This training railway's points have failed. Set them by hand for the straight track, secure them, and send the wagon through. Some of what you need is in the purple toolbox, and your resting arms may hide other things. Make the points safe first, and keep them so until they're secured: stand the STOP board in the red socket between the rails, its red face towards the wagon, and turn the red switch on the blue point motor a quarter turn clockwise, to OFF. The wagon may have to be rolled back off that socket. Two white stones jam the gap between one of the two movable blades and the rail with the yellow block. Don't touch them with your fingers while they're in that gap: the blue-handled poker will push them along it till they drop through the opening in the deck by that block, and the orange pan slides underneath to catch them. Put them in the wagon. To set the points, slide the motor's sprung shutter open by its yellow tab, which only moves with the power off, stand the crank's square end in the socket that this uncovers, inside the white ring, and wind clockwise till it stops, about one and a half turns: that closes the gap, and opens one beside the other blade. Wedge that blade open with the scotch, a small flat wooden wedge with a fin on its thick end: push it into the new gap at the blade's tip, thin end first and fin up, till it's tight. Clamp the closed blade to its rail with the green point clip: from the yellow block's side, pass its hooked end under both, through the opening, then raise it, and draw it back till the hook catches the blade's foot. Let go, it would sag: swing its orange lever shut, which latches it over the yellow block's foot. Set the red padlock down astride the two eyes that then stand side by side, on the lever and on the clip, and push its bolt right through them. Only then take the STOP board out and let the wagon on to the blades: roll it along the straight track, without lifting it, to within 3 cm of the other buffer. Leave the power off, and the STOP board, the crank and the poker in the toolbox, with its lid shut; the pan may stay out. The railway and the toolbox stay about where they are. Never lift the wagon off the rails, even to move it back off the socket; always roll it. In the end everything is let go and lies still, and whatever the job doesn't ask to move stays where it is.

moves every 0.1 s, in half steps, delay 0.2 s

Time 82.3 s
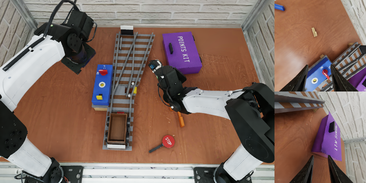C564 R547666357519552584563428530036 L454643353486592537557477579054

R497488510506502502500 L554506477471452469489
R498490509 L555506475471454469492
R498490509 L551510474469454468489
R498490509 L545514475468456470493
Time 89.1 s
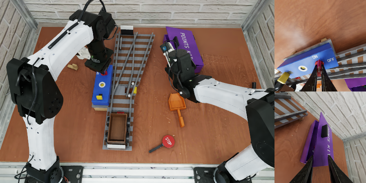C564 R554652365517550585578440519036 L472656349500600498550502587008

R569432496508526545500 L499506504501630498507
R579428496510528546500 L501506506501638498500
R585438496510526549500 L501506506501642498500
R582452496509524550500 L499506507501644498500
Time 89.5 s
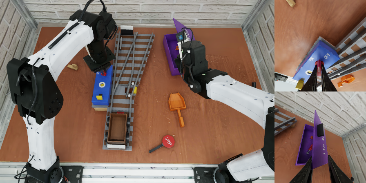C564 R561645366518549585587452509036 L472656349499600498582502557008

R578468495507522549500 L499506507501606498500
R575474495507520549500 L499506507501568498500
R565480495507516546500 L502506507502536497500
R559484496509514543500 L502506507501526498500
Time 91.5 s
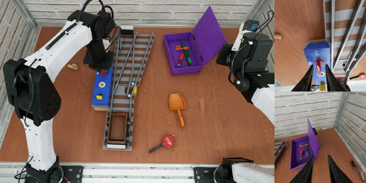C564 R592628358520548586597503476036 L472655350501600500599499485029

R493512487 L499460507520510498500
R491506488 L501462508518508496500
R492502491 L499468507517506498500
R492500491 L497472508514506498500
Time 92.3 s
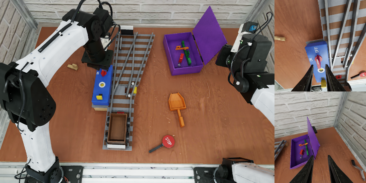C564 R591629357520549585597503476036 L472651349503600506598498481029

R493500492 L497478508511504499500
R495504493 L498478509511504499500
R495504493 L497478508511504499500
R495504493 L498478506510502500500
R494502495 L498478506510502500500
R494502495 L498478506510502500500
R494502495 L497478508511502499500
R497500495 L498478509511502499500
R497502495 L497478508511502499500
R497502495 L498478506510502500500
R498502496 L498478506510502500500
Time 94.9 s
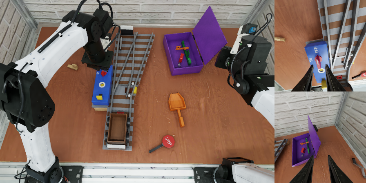C564 R589631354517552584597505476036 L472652347503600506598499478029

R473510438471526518506 L490454487540534485500
R481510447474524513500 L490474484531530489500
R480512438472526513500 L491472488530532485500
R479516430468528515500 L497472498529536480500
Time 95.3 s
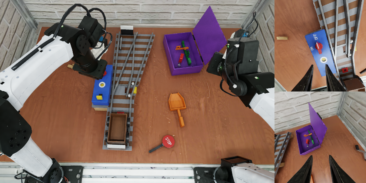C564 R581633346515564575595511471041 L468648339507598516593499464029

R482510442473524512500 L496478499525530481500
R478512437470526512507 L499478494525536479495
R476520430466528514507 L503478490526540477495
R479518443471524510500 L503480492523534480495
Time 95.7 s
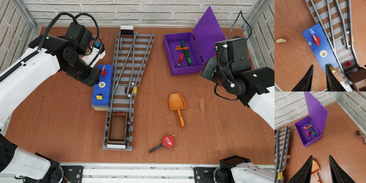C564 R575635337515575564591515461043 L466647334516596521587496452028

R478522437466526511500 L506476489525536479494
R473526431463526514500 L507478488526542477495
R475520442469522511500 L504482488522536479500
R470522435466522514506 L504480485523538477495
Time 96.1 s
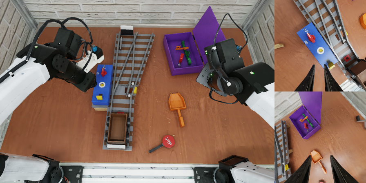C564 R569637328514585552585517450048 L465646331528593522578492439021

R467522428462524516506 L506480482527542475495
R470518441469520514500 L507482485525536479500
R466518433466520514500 L508478481525538479495
R463520427462522516500 L510478480527542475495
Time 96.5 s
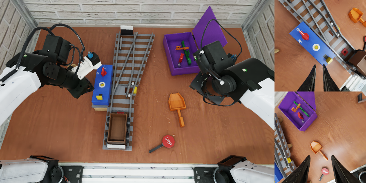C564 R563640319510592538579516440054 L464647326539590521567488427016

R467516438467518512500 L506482482523536477500
R465518434463520514507 L506482477523538477500
R461518426462522516507 L508480473524542476500
R467514438467518512500 L507482475522536479500
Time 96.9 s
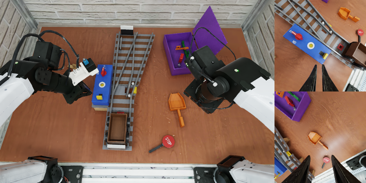C564 R557642310504597524572514432055 L463647322549585519554487417011

R464518433464520513500 L506484469523540477495
R460522428460522515500 L507484465524544476495
R470520438466516511500 L505486468520536478500
R470534435464518513506 L508488468521540476495
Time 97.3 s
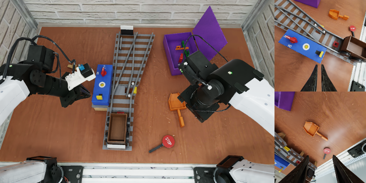C564 R551644304496599513565512425060 L463646319558580516541488410008

R468546431462520513506 L509492466523544475495
R473540443469514511500 L508494473519536476500
R470540454477514513500 L511514473513530477500
R472540465484514513500 L513526474510524480500
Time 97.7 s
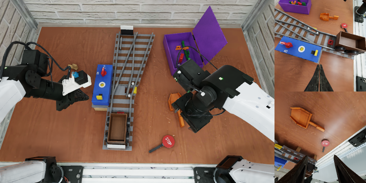C564 R545649294487599496557505418066 L462646315567573511522494403000

R473544463486512512500 L511532476509520482507
R479528475490510510500 L509518489510514485500
R480522484493508509500 L507502501511508486500
R483520486494506508500 L506492505511504489500
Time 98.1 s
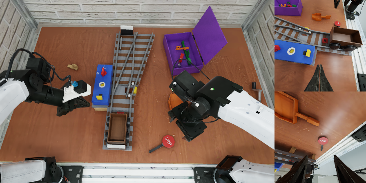C564 R541656288480597490552501414066 L463652311572569503511493401000

R488524483493506505500 L505492504509502489500
R490520484493504505500 L506492502507502491500
R491518485495504503500 L504492501506502489500
R493516487495504503500 L504492501506500489500
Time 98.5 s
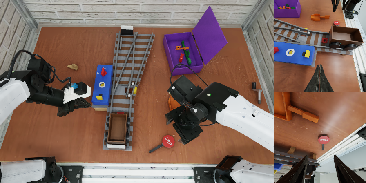C564 R538659286475596489548502412066 L463652311573568503508495400000

R494516485493502502500 L504494501505500491500
R494516485493502502500 L504494501505500491500
R496512486494502501500 L504494501505500491500
R499508489 L504494501505500491500
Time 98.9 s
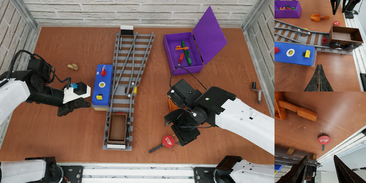C564 R537662286472595489546503411066 L463652311573568503508495400000

R500504490 L504494501505500491500
R503504490 L506494499505500491500
R506504489495498496500 L503494500503500492500
R507504488494498495500 L503494500504500495500
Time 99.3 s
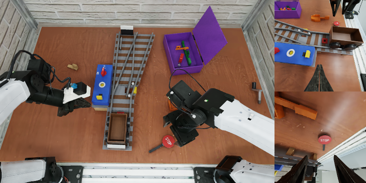C564 R536663285470595489545503411066 L463652311574567503508496400000

R507502488494498495500 L502494501
R507502488494498495500 L502494501
R507502488494498495500 L502494501
R507502488494498495500 L503494500
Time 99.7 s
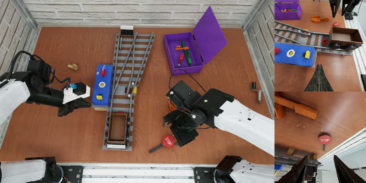C564 R536663285470595489545504411066 L463652311575566503508496400000

R507504488494498495500 L503494500
R507502488495498496500 L503494500
R506502492495498496500 L503494500
R506502492 L501494498
R506502492 L501494498
R505502494 L500496500
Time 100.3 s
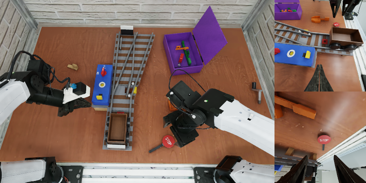C564 R536663285470595488545503411066 L463652311575566503508496400000

R505502494 L500496500
R505502494 L500496500
R505502494 L500496500
R505502494 L500496500
R504502495 L500496500
R502502497 L500496500
hold
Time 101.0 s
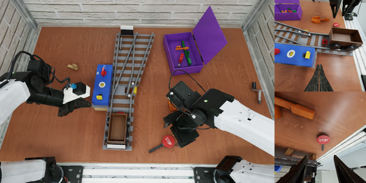C564 R536663284471595487545502411066 L463652311576565503508496400000

hold
hold
hold
hold
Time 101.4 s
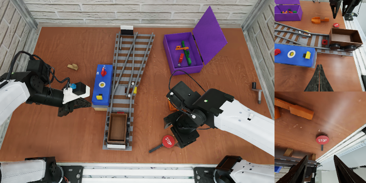C564 R537663284471595486545501411066 L464651311576565504508497400000

hold
hold
R495524496
R493544492
R495560491
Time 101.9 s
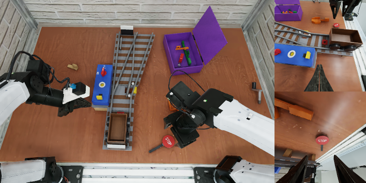C564 R537663284472595486546500411066 L464651311576565504508497400000

R495556493
R490544503505506504500
R488534509506506505500
R490530510505506504500
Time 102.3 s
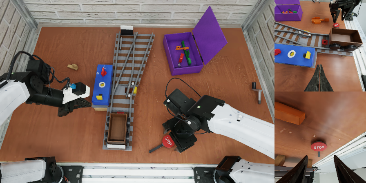C564 R537671281474595483547498412066 L463651311576565504508497400000

R494522508503506502500
R495522506
R496522505
R499524504
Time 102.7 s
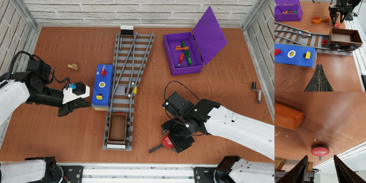C564 R536675281472595485547500412066 L463651311576565504508497400000

R500524503
R500520503
R500514503
R500508503
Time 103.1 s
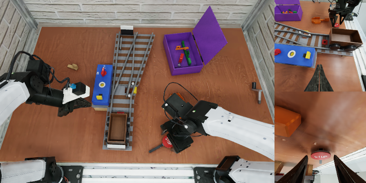C564 R536678281472595485546500411066 L463651311576565504508497400000

R500506503
R502506501
R502506501
R502506501
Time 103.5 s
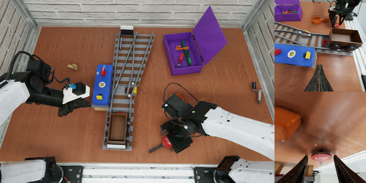C564 R535678282472595486546500411066 L463651311576565504508497400000

R502506501
R503506500
R502504501
hold
hold
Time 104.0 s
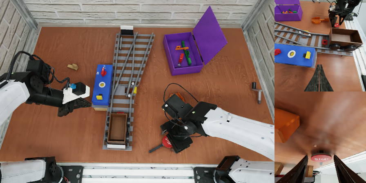C564 R536679282471595486546500411066 L463651311576565504508497400000

hold
R502502501500500500460
R502502501500500500460
R502502501500500500460
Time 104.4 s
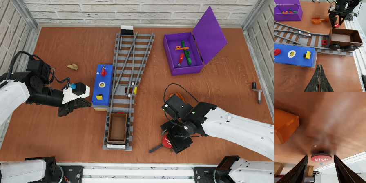C564 R535679282471595486545500411066 L463651311576565504508497400000

R501502498500500500460
R501502498500500500460
hold
hold
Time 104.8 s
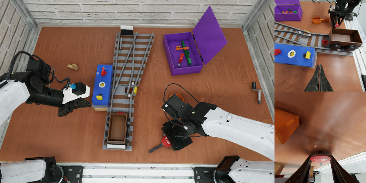C564 R535679282471595486545500411047 L463651311576565504508497400000

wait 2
R503456502512492491490
R503410505525486484490
R496372518536480477490
R492356529543480475490
R502392530540484468490
R513428526540484463490
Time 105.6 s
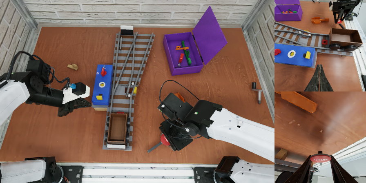C564 R532666283475597495553510416047 L463651311576565504508497400000

R514450531539484460490
R503454541543484462490
R490450551547484466490
R482448555549482467490
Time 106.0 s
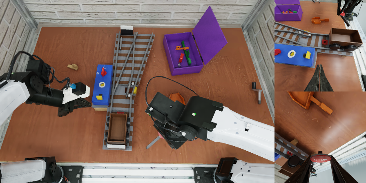C564 R529655286488599511564516425047 L463651311576565504508497400000

R480446558550480468490
R479444559550480468490
R480442561552478470490
R479440559552476470490
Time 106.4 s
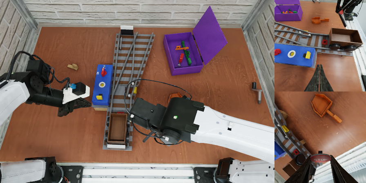C564 R525650291500595530573521435047 L463651311576565504508497400000

R479438559553476468490
R476436560552476467490
R471434559553476468490
R471432559553476468490
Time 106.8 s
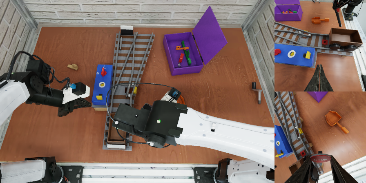C564 R520645298507587549582523448047 L463651311576565504508497400000

R468434554553474468490
R463434550555474469490
R448436543555474469490
R437438537555474472490
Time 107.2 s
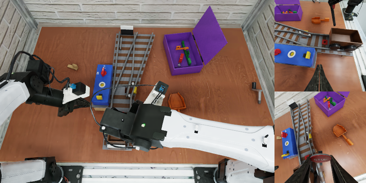C564 R515640305511574567591519463047 L463651311576565504508497400000

R422444525557476473490
R414448516555476475490
R409456505555478475490
R416460503553480478490
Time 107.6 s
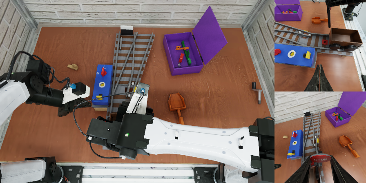C564 R506638308510557582597511480047 L463651311576565504508497400000

R436460503545484485490
R456470504535492492490
R472480506525496497490
R480496502521500496490
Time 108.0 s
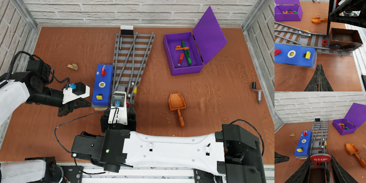C564 R495638307506542591600502492047 L463651311576565504508497400000

R486496502515500497490
R490496500514500498490
R494494501513500500490
R497496500513500500490
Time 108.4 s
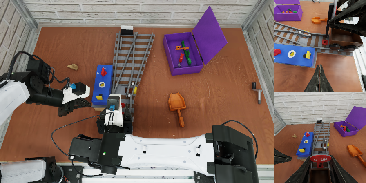C564 R492640307505536593600501494047 L463651311576565504508497400000

R496498499511500499490
R496498499511500499490
R494500498511500499490
R496496499511500499490
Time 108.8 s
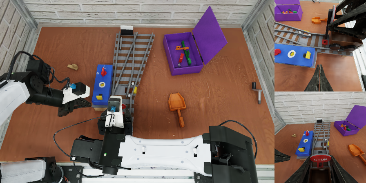C564 R492642307505536593600502494047 L463651311576565504508497400000

R494490501511500499490
R496484502513502500490
R496484502511502499490
R496484502511502499490
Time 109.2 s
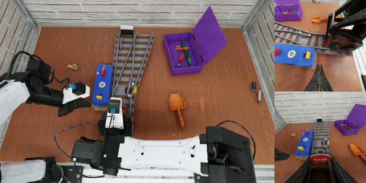C564 R492644307505536593600502494047 L463651311576565504508497400000

R496482502511500499490
R496478502513500500490
R497478500511500499490
R497476500511500499490
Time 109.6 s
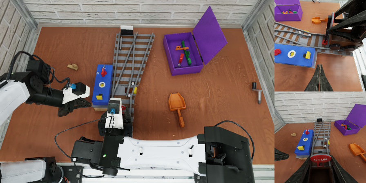C564 R492645307505535593600502494047 L463651311576565504508497400000

R497476500511500499490
R497476500511500499490
R497476500511500499490
R497476500511500499490
R497476500511500499490
R497478500510502500490
R499482502507502501490
